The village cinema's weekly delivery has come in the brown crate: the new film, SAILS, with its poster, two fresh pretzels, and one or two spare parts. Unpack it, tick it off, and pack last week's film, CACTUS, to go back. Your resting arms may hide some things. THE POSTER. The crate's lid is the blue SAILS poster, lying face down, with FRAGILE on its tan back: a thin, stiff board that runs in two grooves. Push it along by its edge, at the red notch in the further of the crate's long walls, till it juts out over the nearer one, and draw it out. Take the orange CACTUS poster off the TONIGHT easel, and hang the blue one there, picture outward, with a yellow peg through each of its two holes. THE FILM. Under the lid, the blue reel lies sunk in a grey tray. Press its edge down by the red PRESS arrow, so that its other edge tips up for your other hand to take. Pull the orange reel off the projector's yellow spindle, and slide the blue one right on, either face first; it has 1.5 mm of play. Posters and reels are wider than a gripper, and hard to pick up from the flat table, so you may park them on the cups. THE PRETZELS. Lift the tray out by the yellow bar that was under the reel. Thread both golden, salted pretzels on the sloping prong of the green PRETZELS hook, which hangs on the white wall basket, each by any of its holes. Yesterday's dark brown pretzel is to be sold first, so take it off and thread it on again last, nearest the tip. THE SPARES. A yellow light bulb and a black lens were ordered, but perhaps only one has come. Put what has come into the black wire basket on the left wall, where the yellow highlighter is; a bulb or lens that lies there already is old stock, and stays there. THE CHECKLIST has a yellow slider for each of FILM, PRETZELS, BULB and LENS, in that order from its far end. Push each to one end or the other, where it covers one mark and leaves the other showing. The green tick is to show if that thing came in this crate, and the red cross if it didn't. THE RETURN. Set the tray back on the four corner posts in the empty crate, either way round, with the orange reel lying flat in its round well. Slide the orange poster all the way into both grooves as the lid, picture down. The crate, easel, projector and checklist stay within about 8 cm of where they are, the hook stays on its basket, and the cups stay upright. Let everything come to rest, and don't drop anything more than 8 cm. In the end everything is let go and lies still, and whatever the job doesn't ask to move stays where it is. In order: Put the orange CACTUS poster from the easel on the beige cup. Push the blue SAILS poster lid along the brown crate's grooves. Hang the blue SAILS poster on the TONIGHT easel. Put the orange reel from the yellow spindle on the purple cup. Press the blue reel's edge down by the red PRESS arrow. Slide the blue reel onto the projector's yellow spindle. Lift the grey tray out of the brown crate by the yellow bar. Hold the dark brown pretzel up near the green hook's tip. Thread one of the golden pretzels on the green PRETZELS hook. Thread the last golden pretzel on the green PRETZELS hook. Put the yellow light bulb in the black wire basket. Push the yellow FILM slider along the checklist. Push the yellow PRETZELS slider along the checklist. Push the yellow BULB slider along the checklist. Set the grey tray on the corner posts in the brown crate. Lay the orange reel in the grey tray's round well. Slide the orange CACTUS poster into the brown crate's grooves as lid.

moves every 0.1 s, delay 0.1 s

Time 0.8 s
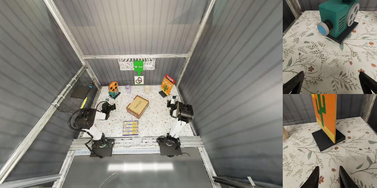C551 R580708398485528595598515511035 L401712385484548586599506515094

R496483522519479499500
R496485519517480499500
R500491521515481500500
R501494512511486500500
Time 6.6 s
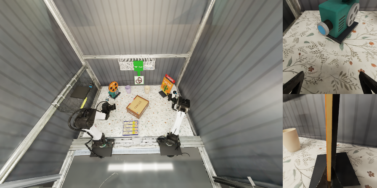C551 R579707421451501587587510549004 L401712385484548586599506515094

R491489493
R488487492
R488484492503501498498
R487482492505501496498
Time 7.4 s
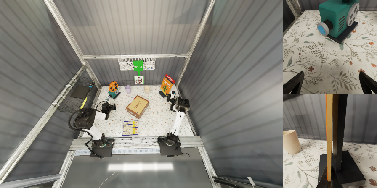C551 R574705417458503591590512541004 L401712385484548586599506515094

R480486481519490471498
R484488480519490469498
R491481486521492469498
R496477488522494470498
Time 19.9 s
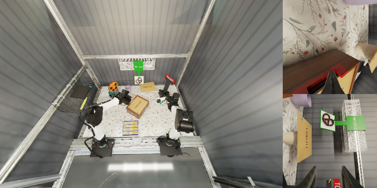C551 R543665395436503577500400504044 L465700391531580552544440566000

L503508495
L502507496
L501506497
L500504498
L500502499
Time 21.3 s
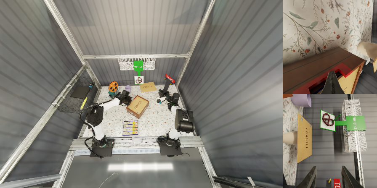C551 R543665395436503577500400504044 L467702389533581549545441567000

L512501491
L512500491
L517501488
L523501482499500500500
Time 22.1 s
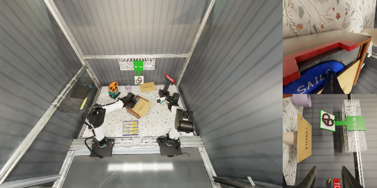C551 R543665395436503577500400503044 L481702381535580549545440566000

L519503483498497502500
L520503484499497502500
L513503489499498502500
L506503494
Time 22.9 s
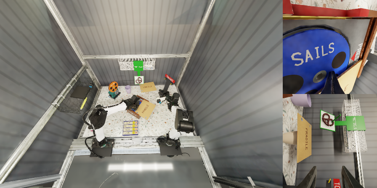C551 R543665395436503577500400503044 L487702375532582548545443568000

L515448503514489495500
L532441494520490491500
L541439485524490489534
L541434487527488487534
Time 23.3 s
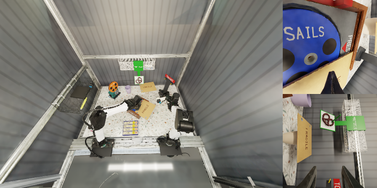C551 R543665395436503577500400503044 L497694370531576557541435564012

L536434491529484486521
L532434494530482484500
L528440491530481483500
L525449489530481482500
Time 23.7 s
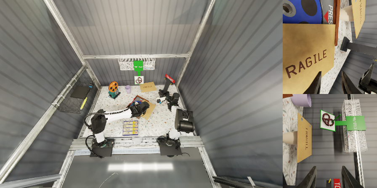C551 R543665395436503577500400503044 L511683361533557575529418549033

L513462496523484486500
L506482492521484488500
L501496485520484490500
L498500486517486492500
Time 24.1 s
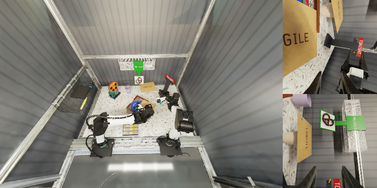C551 R543665395436503577500400503044 L517677356531536588515407533033

L501505481515489493500
L499505481514489493500
L498510479515489494500
L497508484512491496500
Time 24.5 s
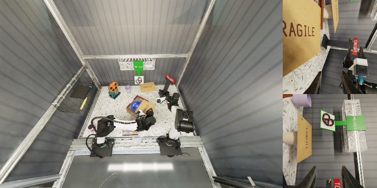C551 R543665395436503577500400503044 L520684347528524593509403523033

L497509482513491495500
L497507481514489494500
L497510479515489493500
L497515480513490495500
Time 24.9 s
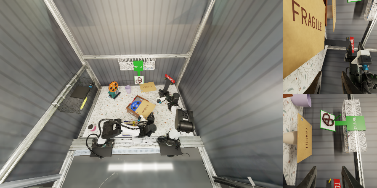C551 R543665395436503577500400503044 L523691339525513596506401512033

L493512488511491495500
L491506496508491494500
L490500499506493495500
L491500501504494496500
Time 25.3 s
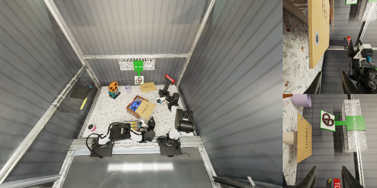C551 R543665395436503577500400504044 L522698335520503598502400503033

L493502501503496498500
L493505501502497500500
L494507502501497501500
L494507502
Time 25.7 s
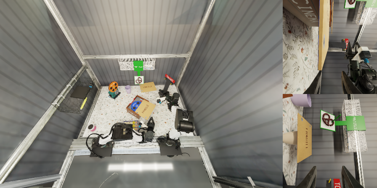C551 R543665395436503577500400504044 L521699335519501598499400501033

L494509502
L494510502
L495508502500498502500
L495505502500498502500
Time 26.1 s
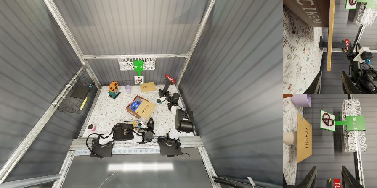C551 R543665395436503577500400504044 L521701335519501598498400501033

L496502502
L496502502
L496502502
L496502502
L496502502
L497502502
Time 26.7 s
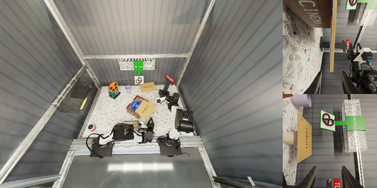C551 R543665395436503577500400504044 L521701335518501598499400501033

L498501502
hold
hold
L492501505
L485501509
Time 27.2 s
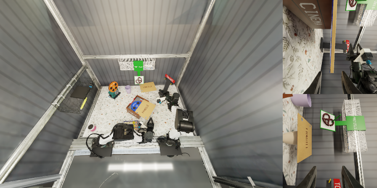C551 R543665395436503577500400504044 L520702335517501599500400501033

L479499514
L479492517
L483485516501501495500
L483484516501500496500
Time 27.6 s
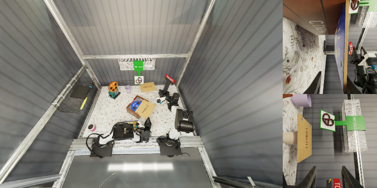C551 R543665395436503577500400504044 L513706338517502598504400501034

L485484515501500496500
L492485510501500496500
L494485509501500496500
L495485508501500496500
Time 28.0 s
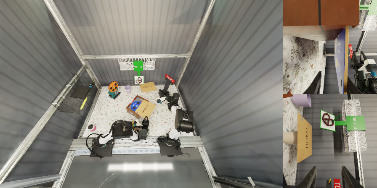C551 R543665395436503577500400504044 L508706341517502599504400501034

L493485508501500496500
L492485509500500497500
L492485509500500497500
L493485509500500497500
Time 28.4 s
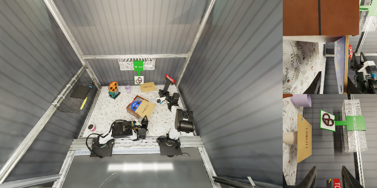C551 R543665395436503577500400504044 L506705343517502599504400501034

L497485506501500496500
L500485504501500495500
L501485503501500495500
L501485503501500495500
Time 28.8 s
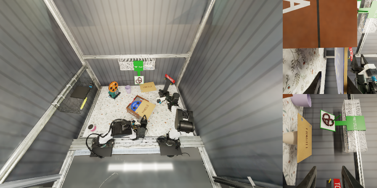C551 R543665395436503577500400504044 L504705344516502599504400501034

L501485503501500495500
L501485503501500495500
L502486503501501496500
L502488501500501496500
L502493500
L502498500
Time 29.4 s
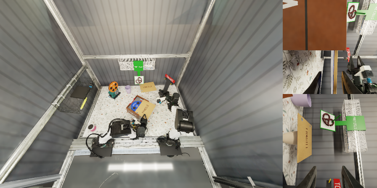C551 R543665395436503577500400504044 L504701345516500599500400500034

L501503499
L501504499
L501504500
L501503500
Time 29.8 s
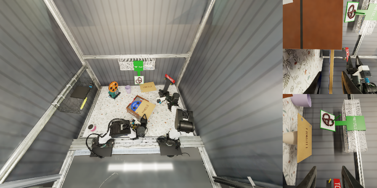C551 R543665395436503577500400504044 L505701345517501599499400501034

hold
hold
hold
L500500500500500500466
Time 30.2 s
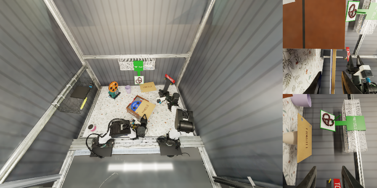C551 R543665395436503577500400504044 L505702345517501599500400501034

L500500500500500500466
L500500500500500500487
hold
hold
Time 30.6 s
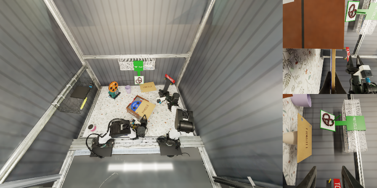C551 R543665395436503577500400504044 L505701345517501599500400501004

hold
L507501495
L515501490
L521501487
L526501483
L530502479
L534502475501503501497
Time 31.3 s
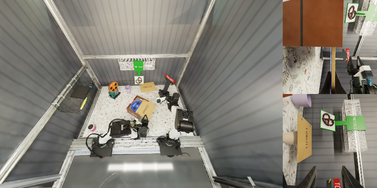C551 R543665395436503577500400504044 L507701344511501599500400501004

L537501472501505501497
L538501470500508501497
L538501469500510501497
L525503479500507501497
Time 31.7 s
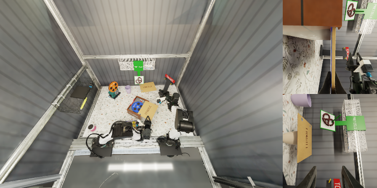C551 R543665395436503577500400504044 L516701337514501599499400501004

L514503490
L511504493
L512504492
L513504491
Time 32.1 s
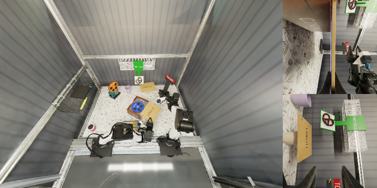C551 R543665395436503577500400504044 L519700336516501599498400501004

L512505490
L510505491
L506506493501499503497
L503507495501499503497
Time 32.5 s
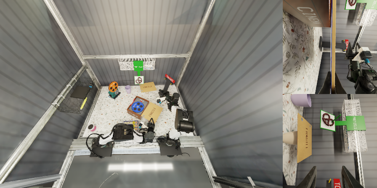C551 R543665395436503577500400504044 L523700334518501598498400501004

L502507496500499503497
L502505496
L502504496
L502502496
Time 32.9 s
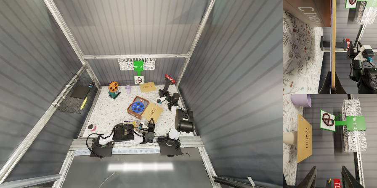C551 R543665395436503577500400504044 L523701334517501598501400501004

L501503497
L500504498
L499503500
hold
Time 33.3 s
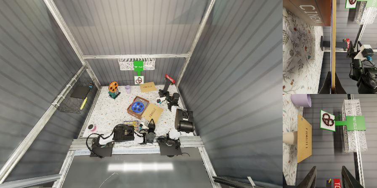C551 R543665395436503577500400504044 L523702333517501599501400501004

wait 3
L503499499
L506500497500501499497
L508500496500501498497
L508502495
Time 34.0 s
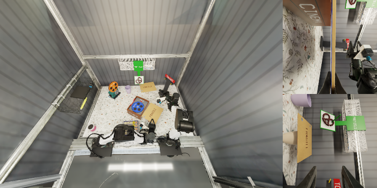C551 R543665395436503577500400504044 L524701333517501599499400501004

L506503495500501499497
L504502497
L501502499
hold
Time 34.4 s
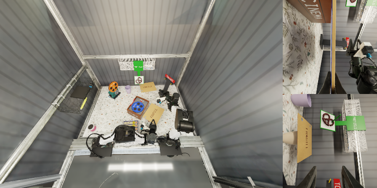C551 R543665395436503577500400504044 L526701332518501598498400501004

hold
R494498487500498500500 L500490500501501497497
R487496473501496500500 L500479500501501495497
R485494467501495500500 L500473500501501494497
R481485462503493500500 L497463502501501492497
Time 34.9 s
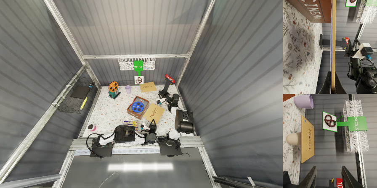C551 R542667390436504577500400505044 L526701332518500598498400501004

R478484460504491500500 L495450504501501489497
R478490461502491500500 L493445506501501488497
R477493459500491500500 L485450515501502491497
R477494459500491500500 L477461522501503496497
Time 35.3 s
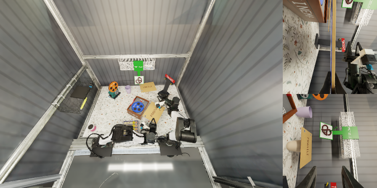C551 R536663379431501572499400501044 L525690332518499598490401500004

R476494455500491500500 L470470531500503500497
R483497467499493500500 L479477525500503500497
R487503479498494501500 L481476524500505500497
R490511488497496501500 L480478523501507500497
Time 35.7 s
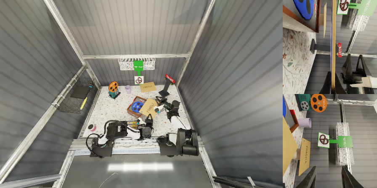C551 R531660368427499568499400497044 L516685341516499599492400501004

R488516489496496501500 L474478527501507502497
R487515489498496500500 L471474532501506501497
R488512491501497500500 L471472533501506501497
R489512493 L474473528501507501497
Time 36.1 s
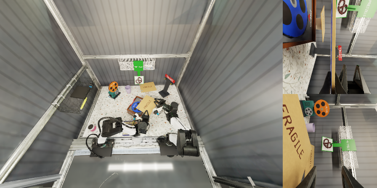C551 R527665365424501565500400502044 L507682351519500598496400501004

R493508495 L483479518501507501497
R495506499 L487482514501507501497
R497504501503500500500 L489485512501506501497
R496506502 L487484511501506501497
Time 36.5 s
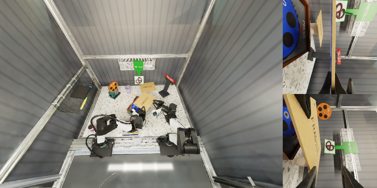C551 R525669364423502564499400502044 L502679357523502597499400502004

R496505501 L486482512502504500497
R496503500 L488482509502504500497
R497502500 L490482507502504499497
R498502500 L491484505502504499497
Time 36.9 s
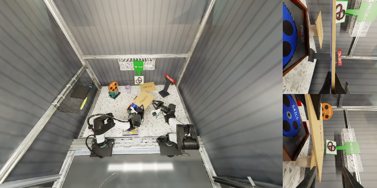C551 R524672365423502564499400502044 L499678361524503597501400503004

R498501500 L490483505502503499497
R497502499 L490483505502503499497
R497502499 L490483505502502499497
R498502499 L491484504503502498497
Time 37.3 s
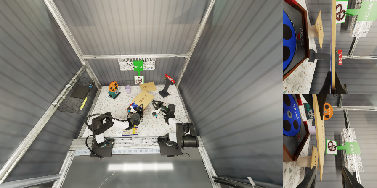C551 R524673365423501564499400501044 L497677362526504597502400503004

L493485502503502498497
R499499499 L494485500503502498497
R499499499 L495484499503502497497
R499499499 L495483500503501497497
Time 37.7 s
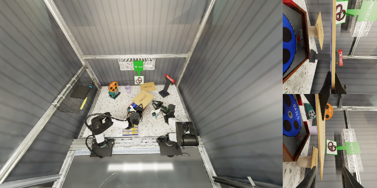C551 R524673365423501564499400501044 L497677363526504596503400503004

R499500499 L494484500503501497497
L495484500503501497497
L496488500502500497497
L499493500
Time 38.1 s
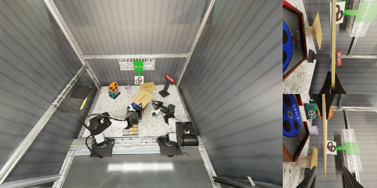C551 R523673365423500564500400500044 L495674363527502596502400501004

L500497500
hold
hold
hold
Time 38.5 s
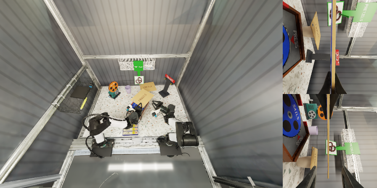C551 R523673365423500564500400500044 L495673363527501596500400501004

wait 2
R494500504
R489500508
R485499513
R486494518
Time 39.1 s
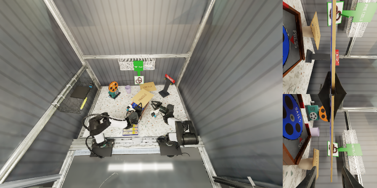C551 R520676365422503562499400504044 L495673363527501596500400501004

R486488521504501501500
R487486520505502501500
R489487517505502501500
R494487513504502501500
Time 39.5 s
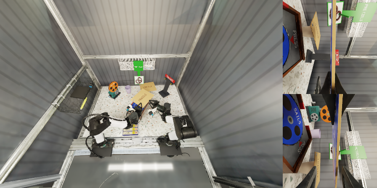C551 R515676370422503562499400504044 L495673363527501596500400501004

R496487512504502501500
R495487512504501501500
R493488512504501501500
R493488512504501501500
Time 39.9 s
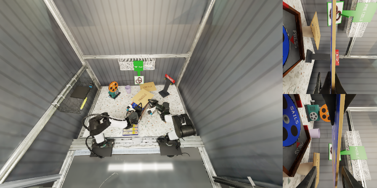C551 R513676372422503563499400503044 L495673363527501596500400501004

R493487511504501502500
R494487511504501502500
R497487509504500502500
R499487508503500501500
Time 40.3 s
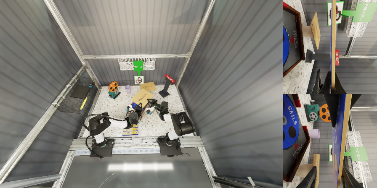C551 R511676373422503563499400503044 L495673363527501596500400501004

R500487506504500501500
R500487506503501501500
R500489505503501501500
R500489505503500501500
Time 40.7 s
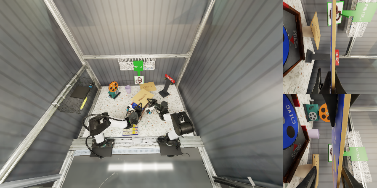C551 R511676374423502563499400502044 L495673363527501596500400501004

R500490504
R500493503
R500497501
hold
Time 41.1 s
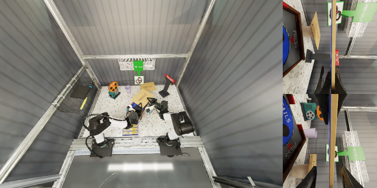C551 R511673375423500563500400500044 L495673363527501596500400501004

hold
hold
R500499500500500500460
R500499500500500500460
R500499500500500500479
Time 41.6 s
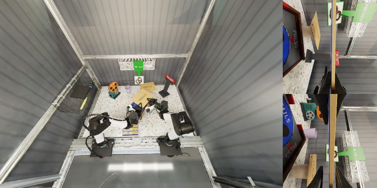C551 R511673375423500563500400500004 L495673363527501596500400501004

hold
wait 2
L501500500500500500537
L500500500500500500537
L501500500500500500525
